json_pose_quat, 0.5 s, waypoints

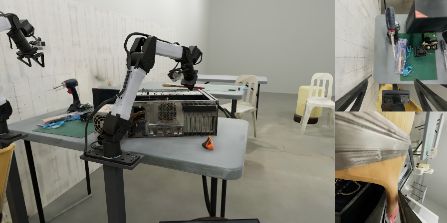R 542 -456 207, 69 5 -72, 72 -10 69, 20. L 270 354 328, 48 0 -88, -1 -100 -1, 92. Camera -613 -773 393, 90 35 -26, 37 -93 0
{"right": {"position": [0.542, -0.456, 0.207], "rotation": [0.233, 0.680, 0.630, 0.293], "gripper": 0.020}, "left": {"position": [0.270, 0.354, 0.328], "rotation": [0.002, -0.969, 0.003, -0.249], "gripper": 0.092}}

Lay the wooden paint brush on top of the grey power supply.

{"right": {"position": [0.354, -0.356, 0.232], "rotation": [0.240, 0.659, 0.645, 0.304], "gripper": 0.000}}
